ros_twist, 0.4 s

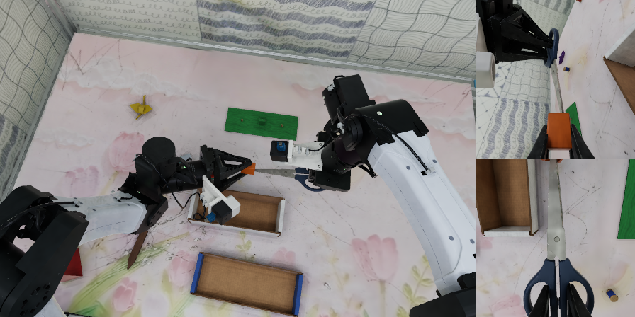R 382 -114 126, -1 20 -98, 100 0 -1, 18. L 380 28 112, 37 -91 -18, -35 4 -93, 21. Camera 150 12 767, 35 4 -94, 15 -99 1

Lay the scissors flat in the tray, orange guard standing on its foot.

right_twist: {linear: {x: 0.000, y: -0.001, z: -0.001}, angular: {x: 0.00, y: 0.00, z: 0.00}}
right_gripper: {position: 0.011}
left_twist: {linear: {x: -0.002, y: 0.000, z: -0.002}, angular: {x: 0.00, y: -0.51, z: 0.00}}
left_gripper: {position: 0.015}
